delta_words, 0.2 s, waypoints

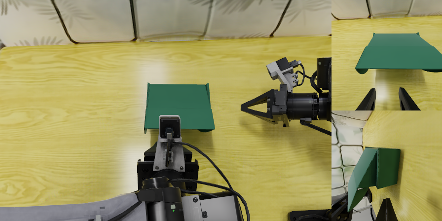R 194 554 266, -87 45 20, 47 88 5, 0. L 8 508 155, 0 58 81, 100 1 0, 35. Camera 635, 1 91 42, 100 -1 0

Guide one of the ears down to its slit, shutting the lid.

R right 0 tipaway 0 L right 46 down 7 away 1 ccw 1 tipleft 1 open 10
